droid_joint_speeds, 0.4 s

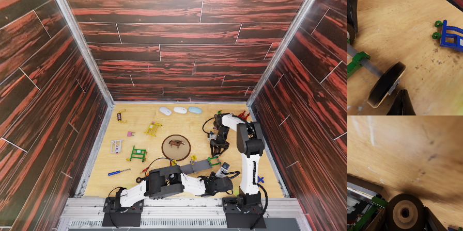R joints 9 128 89 -83 -15 -15, 276 -219 36, -55 17 -82, 23 -91 -35, 53. L joints -83 132 81 9 -26 -35, 143 -238 19, 52 -59 -61, -65 -74 17, 0. Camera -114 51 911, 62 0 -78, 0 -100 0

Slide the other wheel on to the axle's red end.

[0.00, 0.00, 0.00, 0.00, -0.01, 0.00, 0.58, 0.04, -0.01, -0.01, 0.02, 0.04, 0.05, 1.00]
